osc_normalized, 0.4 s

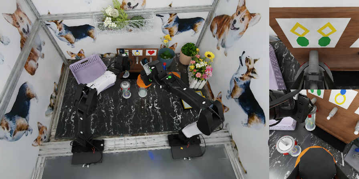R 356 -80 242, 66 40 -63, 53 -85 1, 45. L 526 52 193, 86 -9 -50, -9 -100 1, 30. Camera -197 1 977, 52 -1 -85, -6 -100 -2

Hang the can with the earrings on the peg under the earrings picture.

[-0.002, 0.003, -0.003, 0.002, 0.001, 0.000, 1.00, 0.001, 0.000, -0.003, 0.000, 0.000, 0.000, 0.62]
